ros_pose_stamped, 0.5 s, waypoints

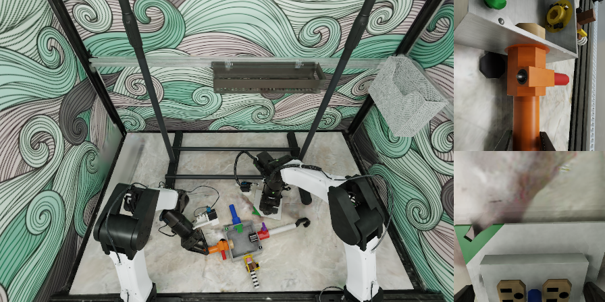R 345 -98 35, 1 2 -100, 97 -26 0, 87. L 174 139 26, -46 -65 -61, -68 -19 71, 21. Camera -52 74 844, 63 -1 -78, -1 -100 1
right_pose: {position: {x: 0.3448, y: -0.0983, z: 0.0351}, orientation: {x: -0.794, y: -0.608, z: -0.009, w: 0.004}}
right_gripper: {position: 0.0872}
left_pose: {position: {x: 0.1744, y: 0.1386, z: 0.0263}, orientation: {x: 0.770, y: -0.459, z: -0.033, w: 0.443}}
left_gripper: {position: 0.0214}

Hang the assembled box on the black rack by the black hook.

right_pose: {position: {x: 0.3424, y: -0.1004, z: 0.0283}, orientation: {x: -0.798, y: -0.603, z: 0.001, w: 0.007}}
right_gripper: {position: 0.0340}
left_pose: {position: {x: 0.1745, y: 0.1388, z: 0.0264}, orientation: {x: 0.769, y: -0.461, z: -0.033, w: 0.443}}
left_gripper: {position: 0.0000}
